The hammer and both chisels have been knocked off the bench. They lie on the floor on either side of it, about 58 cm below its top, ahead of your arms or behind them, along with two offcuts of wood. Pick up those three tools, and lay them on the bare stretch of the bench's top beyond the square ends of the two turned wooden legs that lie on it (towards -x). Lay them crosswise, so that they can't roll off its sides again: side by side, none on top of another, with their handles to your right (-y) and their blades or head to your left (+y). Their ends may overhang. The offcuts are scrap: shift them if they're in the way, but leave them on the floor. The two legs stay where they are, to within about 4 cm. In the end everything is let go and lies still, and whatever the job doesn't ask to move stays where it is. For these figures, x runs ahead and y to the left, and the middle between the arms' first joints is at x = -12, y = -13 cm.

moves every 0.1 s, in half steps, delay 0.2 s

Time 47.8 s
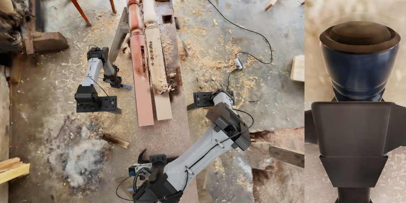C582 R509667208497600500490500600022 L428810331500600495520505598033

R520516510504500490490 L497414569513504501490
R520516510504500490490 L501416559511508502490
R520516510504500490490 L505412541506512501490
R520516510504500490490 L509398524502516501490
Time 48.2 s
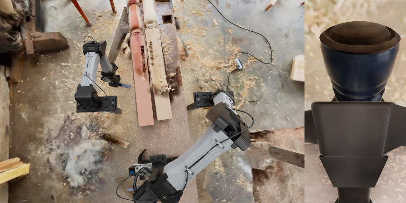C582 R509667208497600500490500600022 L428798335500600497520503598033

R517514511503500492490 L507416530504516500490
R514510508501502494490 L512412541506520501490
R506504506 L515412537506522501490
R506504506 L517410529504522500490
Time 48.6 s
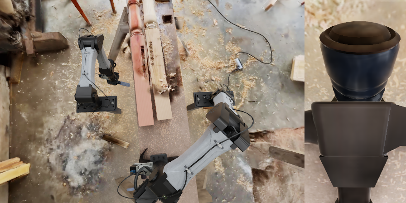C582 R511668208499600500490500600022 L428786336500600496524504597033

R506504506 L515420528504520500490
R506504506 L512436526504518500490
R506504506 L512444522504518500490
R506504506 L512450522504516500490
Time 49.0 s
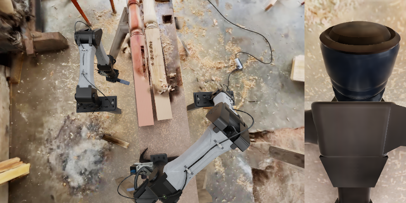C582 R511668208500600500490500600022 L430776337500600496530504595033

R506504506 L512452519502516501490
R506504506 L511454523504514500490
R506504506 L510456525506514501490
R504504505 L510458525506512501490
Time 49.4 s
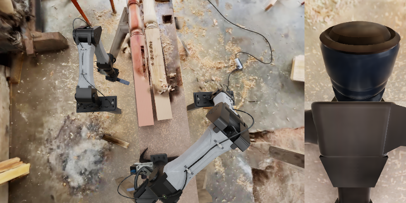C582 R511668208499600500491500600022 L431772337500600494534506594033

R504504505 L511458523504512500490
R504504505 L510460522504512500490
R504504505 L508466521506512501490
R504504505 L508470521506510501490
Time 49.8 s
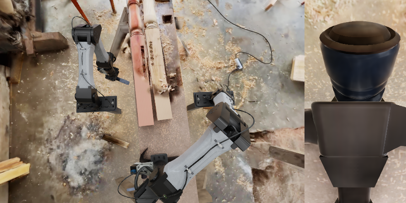C582 R511668208499600500491500600022 L431769337500600494536506593033

R502504504 L509474520504510500490
R502504504 L508474521506508501490
R502502504 L507474523507508500490
R502504504 L506474525507508500490
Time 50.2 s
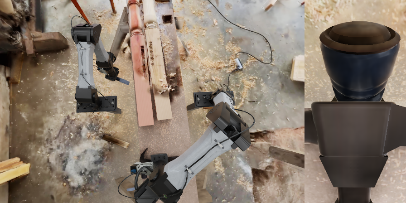C582 R511668208499600500491500600022 L431768337500600494537506593033

R501504503 L506474525507508500490
R501502503 L508476526507508500490
R501504503 L506476528507508500490
L506474528507508500490
L506476528507508500490
R501502503 L506476528507506500490
R501502503 L506476528507506500490
L506476528507506500490
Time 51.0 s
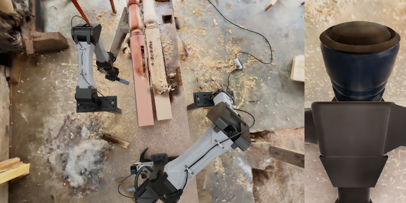C582 R511668209499600500491500600022 L432768336499600493537506593033

L506476528507506500490
L506474528507506500490
L507478523506506501490
L505488510504506500490
L503494499
L502496497
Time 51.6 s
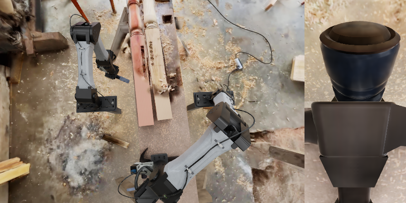C582 R511668209499600500491500600022 L432766340500600497538503592033

L503496499
L502496501
L502496501
L502496501
L502496501
R500502500500500500525 L502496501
R500502500500500500525 L502496501
R500502500500500500519 L502496501
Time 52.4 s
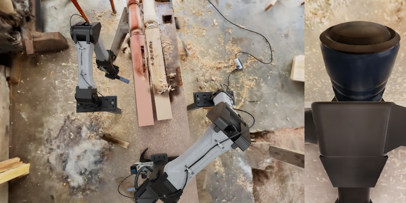C582 R511668209500600500491500600026 L432766339500600496539504592033

L502496501
L502496501
L502496501
R497482498 L503480502499506502490
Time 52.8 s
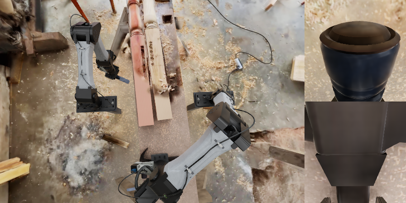C582 R512668209500600500492500600046 L432766339499600496539504592033

R498462499 L507466504500508500490
R500426493498492503500 L511434509500516500490
R495398481493490507500 L514414508500522500490
R503408476491482511540 L516408508500524500490
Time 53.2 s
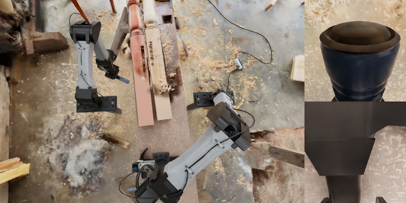C582 R514665211504600504492496600046 L433761339499600495543505590033

R515432472492476509540 L517412511503526499490
R531446477494470506526 L514418504500524500490
R518450478492476509507 L509446501500518500490
R520452479489476510500 L510446504502518501490
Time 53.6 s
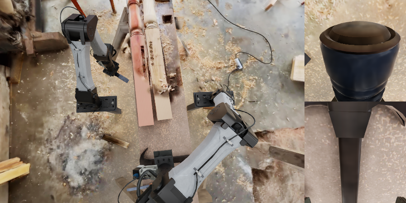C582 R518655210505600505484496599089 L436745339499600494554506584033

R528448482489472510500 L511438497500520500490
R539442482489468510500 L513422494500522500490
R533450485490472508500 L510436506504518500490
R536462487493470507500 L511436505504520500490
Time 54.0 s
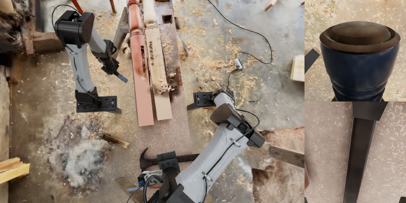C582 R521652208504600504475497597091 L438735338499600493561507579033

R541470490494468506500 L512432496500520500490
R551472489495466504500 L514422490500524500490
R540472492494470506500 L511438502504520500490
R540474492494470506500 L512438503506520499490
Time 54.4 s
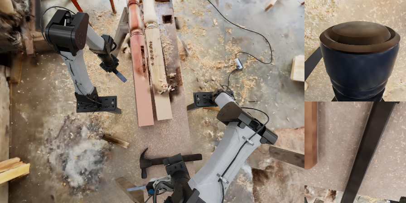C582 R529648206502600503461498592091 L440721336498600493570506571033

R544478494495468504500 L511434493503520499490
R550478491495466504500 L514424490501522498490
R540480492494470506500 L513438501503520499490
R540480492492470505500 L515438502506520499490
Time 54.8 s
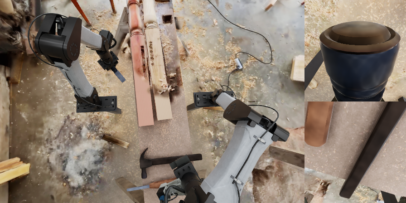C582 R536647206502600504449498586091 L442709335498600494577505563033

R543482491492468505500 L518432502506522499490
R549482490492466505500 L520418505508524498490
R540482489492470505500 L518432516509520496490
R540484489492472505500 L522430518509520496490
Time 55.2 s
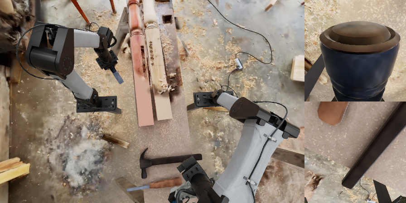C582 R543646205502600504439498579091 L444700331498600493583506555033

R543486491492470505500 L525424513509522496490
R550486491492466505500 L528412508509524496490
R539484491491470504500 L526428519512518496490
R539486491491472504500 L527428517512520496490
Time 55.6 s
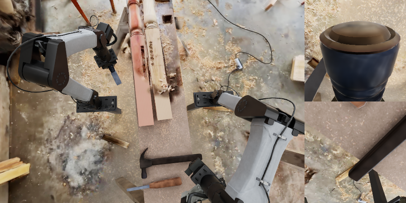C582 R550646205502600504429498570091 L446689328497600493589505545033

R543488491491470504500 L529424506509522496490
R552490492491466504500 L532414498510524495490
R540488492491470504500 L530426512513518494490
R539488494491472504500 L531428507511520493490
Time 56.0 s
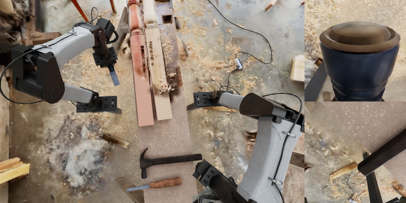C582 R559646204501600503419499558091 L450676324498600496595504532033

R542488493491470504500 L535426496508522495490
R552490492491466504500 L540418489509526494490
R540488492491472504500 L535430501511520493490
R544490494491470504500 L536432494511520493490
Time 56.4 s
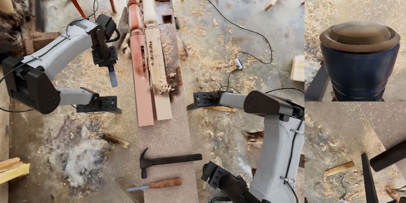C582 R566646204500600502411499546091 L453665320498600497598502520033

R551492494491466504500 L538430484508522495490
R555492494492464502500 L540428480509524494490
R553492495492464502500 L545426481511524493490
R548494495492468502500 L546428475510526492490
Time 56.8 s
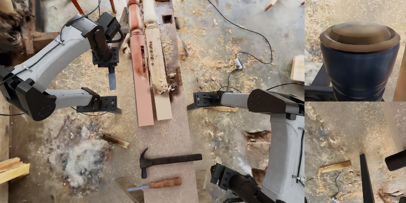C582 R573647204500600501406500535091 L457657316499600499600501508033

R536492494492474502500 L537444485509518494490
R522490495492482502500 L539448482507516493490
R510488495490488501500 L546446472506520494490
R506488494490490501500 L556444459506526494490
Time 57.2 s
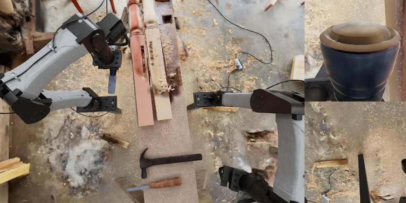C582 R580648204500600501402500522091 L462649309501600502600499492033

R504486493492492502500 L563444459505528492490
R504488493492492502500 L565454456505526492490
R504488493492494502500 L567460452504526493490
R504488493492494502500 L569470449500526496490
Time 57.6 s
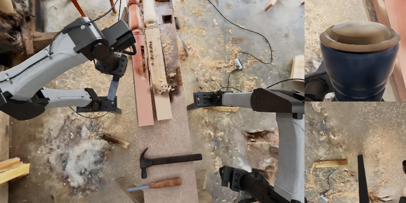C582 R581648204500600500402500520091 L471641299504600503595497470033

R504488493492494502500 L569476449499524497490
R501488494492494502500 L570480447498524499490
R503488495492494502500 L571480445498524499490
R503488495492494502500 L573482444499524497490
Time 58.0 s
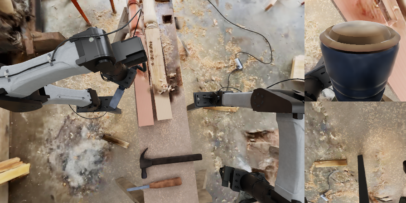C582 R581648204500600500402500520091 L480637289506600503587496451033

R501488494492494502500 L572484441499524497490
R503488492492494502500 L571486438500524500490
R503488492493494500500 L571488438500524500490
R503488492493494500500 L572492437500524500490
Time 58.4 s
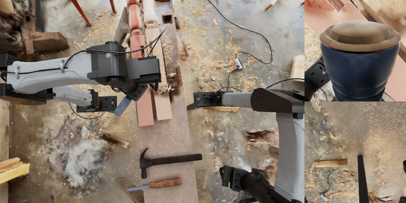C582 R581648204500600500402500520091 L489636278506600501577496436033

R503488492492494502500 L571494436498524499490
R503488492492494502500 L569496434499524497490
R503488492492494502500 L568498432499524497490
R503488492492494502500 L569500430499526497490
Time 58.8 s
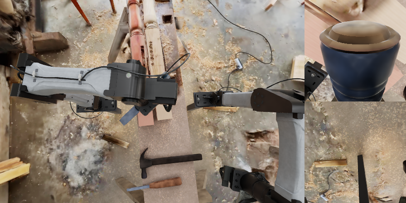C582 R581648204500600500402500519091 L497635268505600500566497425033

R503488492492494502500 L570504428499528497490
R503488492492494502500 L570510428501530498490
R503488492493494500500 L569514427501532498490
R504488493493494500500 L569520430501532498490
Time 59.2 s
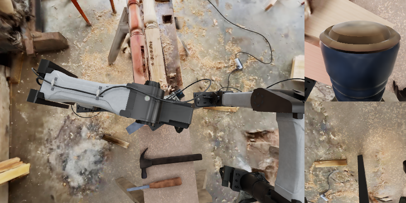C582 R581648204500600500402500519091 L507636255505600500552497415033

R503488495494496501500 L568524432501532498490
R501488494494496501500 L569532434502532501490
R501488494494496501500 L570538437502534501490
R501488494493496500500 L568550443503534502490
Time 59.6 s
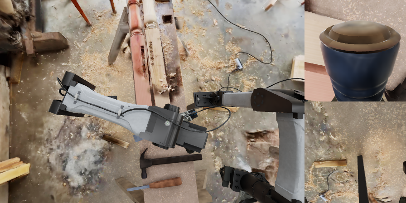C582 R581648204500600500402500519091 L516640244505600499536498407033

R501488494493496500500 L564558450504532505490
R501488494494496501500 L559566459502528504490
R500488496494496501500 L551570468502524504490
R501490494494496501500 L539548479502516501490
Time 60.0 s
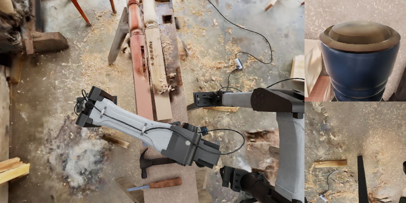C582 R581648204500600500402500519091 L523647237502600500522500403033

R501490494494496501500 L531546484500512500490
R501490494494496501500 L530544486499508497490
R501490494494496501500 L525544487499506497490
R501490494494496501500 L509554494502504504490
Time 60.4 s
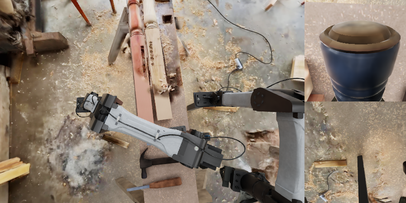C582 R581648204500600500402500518091 L527655234501600501514501401033

R500490496494498501500 L505554496503502507490
R500490496 L507548497
R499492497 L508540498
R499496497 L508540498
